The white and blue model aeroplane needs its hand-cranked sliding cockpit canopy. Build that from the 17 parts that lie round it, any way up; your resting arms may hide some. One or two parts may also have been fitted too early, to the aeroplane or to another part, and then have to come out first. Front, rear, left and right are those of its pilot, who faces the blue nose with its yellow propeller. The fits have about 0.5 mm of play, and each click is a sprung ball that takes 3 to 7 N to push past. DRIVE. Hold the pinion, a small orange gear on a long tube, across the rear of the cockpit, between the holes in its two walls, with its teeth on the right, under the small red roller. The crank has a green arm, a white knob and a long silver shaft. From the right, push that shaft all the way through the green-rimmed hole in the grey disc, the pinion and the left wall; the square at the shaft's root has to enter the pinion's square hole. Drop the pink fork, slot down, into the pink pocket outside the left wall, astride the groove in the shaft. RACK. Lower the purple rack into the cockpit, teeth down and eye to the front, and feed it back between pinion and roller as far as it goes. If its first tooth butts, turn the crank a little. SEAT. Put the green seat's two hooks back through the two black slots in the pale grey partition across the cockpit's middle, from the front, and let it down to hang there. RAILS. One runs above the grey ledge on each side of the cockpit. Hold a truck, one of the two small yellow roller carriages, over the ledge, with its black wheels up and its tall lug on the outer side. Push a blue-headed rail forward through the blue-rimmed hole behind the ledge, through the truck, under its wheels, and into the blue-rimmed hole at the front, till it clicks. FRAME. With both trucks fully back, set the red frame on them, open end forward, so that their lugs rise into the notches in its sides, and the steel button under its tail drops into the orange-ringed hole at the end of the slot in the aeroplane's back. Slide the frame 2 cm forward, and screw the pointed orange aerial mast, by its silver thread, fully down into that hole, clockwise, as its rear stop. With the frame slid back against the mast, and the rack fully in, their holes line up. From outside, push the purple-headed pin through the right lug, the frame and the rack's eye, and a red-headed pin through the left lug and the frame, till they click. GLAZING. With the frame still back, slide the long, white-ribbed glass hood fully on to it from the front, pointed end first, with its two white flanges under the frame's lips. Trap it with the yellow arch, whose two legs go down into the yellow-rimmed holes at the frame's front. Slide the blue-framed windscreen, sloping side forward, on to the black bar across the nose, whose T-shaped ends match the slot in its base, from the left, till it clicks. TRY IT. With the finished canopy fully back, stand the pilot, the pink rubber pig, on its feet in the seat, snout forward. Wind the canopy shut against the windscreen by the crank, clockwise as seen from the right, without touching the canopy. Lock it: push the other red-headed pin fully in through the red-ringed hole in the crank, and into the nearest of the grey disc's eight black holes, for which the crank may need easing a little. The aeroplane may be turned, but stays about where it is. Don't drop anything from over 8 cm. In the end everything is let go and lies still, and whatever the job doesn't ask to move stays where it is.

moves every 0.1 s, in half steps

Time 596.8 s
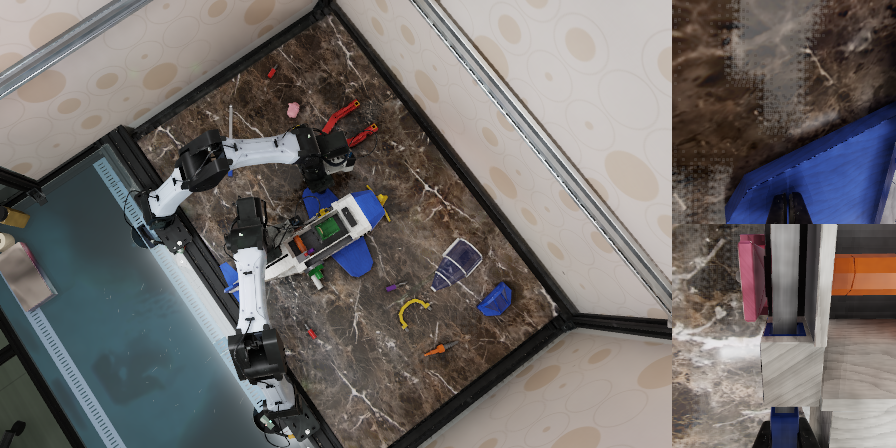C581 R461816284503600503551501414012 L496832325513593467541464416002

R534500534511502491490 L504584474499504509500
R538498537513502489490 L504584474499504509500
R541496539513502489490 L504584474499504509500
R542494540514502488490 L504584474499504509500
R547490544515504486490 L504584474499504509500
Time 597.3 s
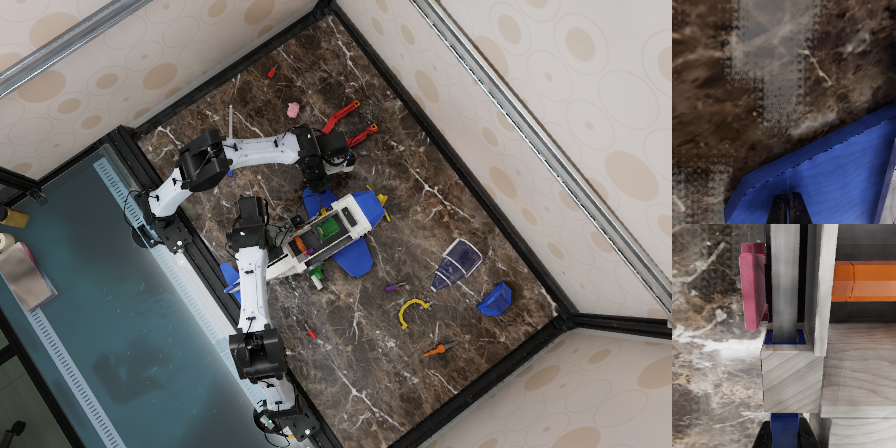C581 R462816284502600503551501414012 L497832324514593466541464416002

R551488546516504484490 L504584474499504509500
R555486550519504484490 L501584474500504510500
R560484553520506482490 L501584474500504510500
R562486554520506482490 L501584474500504510500
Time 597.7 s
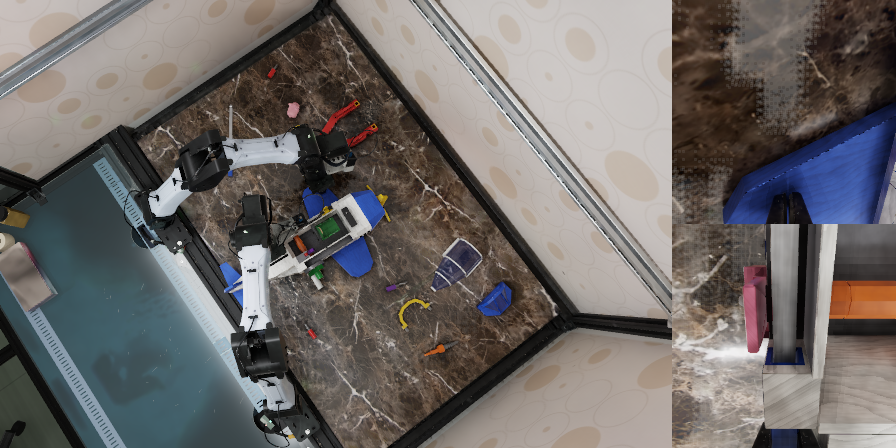C581 R464816285503600503552501414012 L497832324514593466541464416002

R560486553521508481490 L501584474500504510500
R564488558522508479490 L501584474500506510500
R569488562524508477490 L501584474500506510500
R577486565526508477490 L501584474500504510500
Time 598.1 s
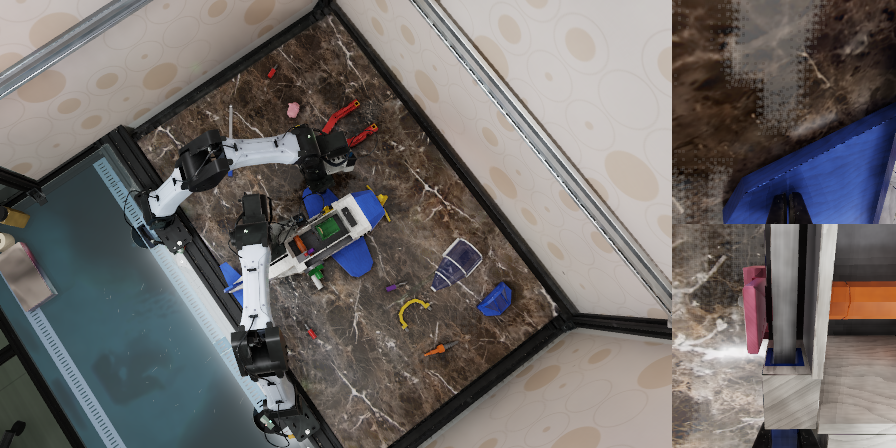C581 R464816285503600502552501414012 L497832324514593466541464416002

R581486568527510475490 L501584474500504510500
R580486570527510475490 L501584474500504510500
R580486570527510475490 L501584474500504510500
R580486570527510475490 L501584474500504510500
R579486569527510475490 L501584474500506510500
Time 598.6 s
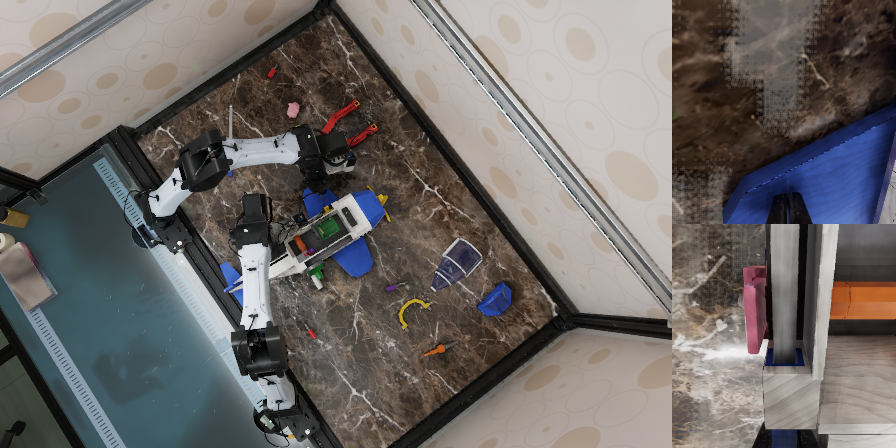C581 R464816285503600502552500414012 L497832324514593466541464416002

R573486562525508479490 L500584473500504510500
R568486556524508480490 L499584474500504510500
R562486551522506484490 L499584474499504512500
R556488545519506484490 L499584474500504510500
R550488541517506487490 L500584473500504510500
R548488539517506487490 L499584474500504510500
R542490535514504490490 L499584474500504510500
R535490530513504492490 L500584473500506510500
R530492524509502494490 L500584473500506510500
R525494520507502497490 L499584474500504510500
R523494519507502497490 L499584474499504512500
R517494514506500499490 L499584474499504512500
R512496511504500501490 L500584473500504510500
R509496509503500502490 L500584473500504510500
R505498503500500503490 L500584473500504510500
R500498500498498506490 L499584474500504510500
R497500500498498506490 L499584474500506510500
R499498502501498506490 L499584474500506510500
L500584473499504512500
L500584473500504510500
L499584474500504510500
L499584474500504510500
L499584474500504510500
L499584474500504510500
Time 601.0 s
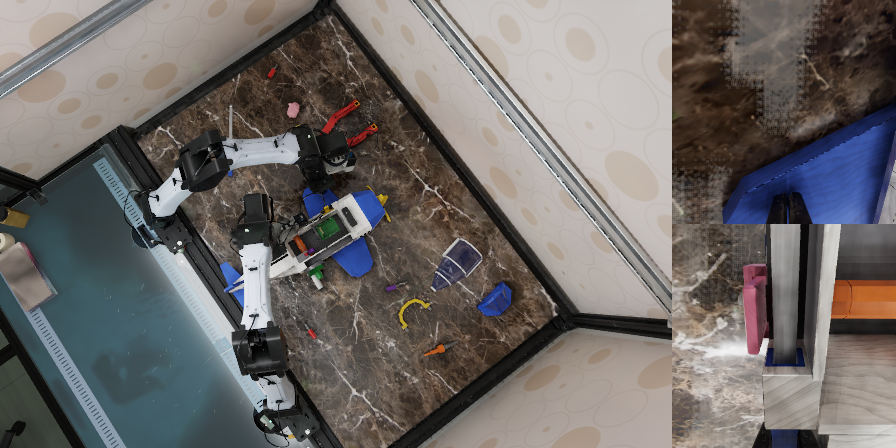C581 R464816285501600502552501415012 L497832324514593466541464416002

L499584474500506510500
L499584474500506510500
L499584474500504510500
L499584474499504512500
L500584473499504512500
R500500500498500499514 L499584474500504510500
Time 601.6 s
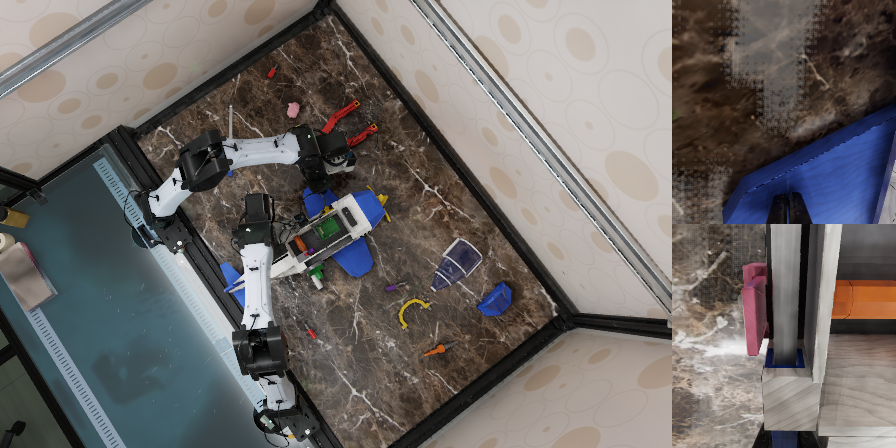C581 R464816285500600502552501415012 L497832324514593466541464416002

R500500500498500499505 L499584474500504510500
L500584473500504510500
R504500498 L499584474499504512500
L499584474500504510500
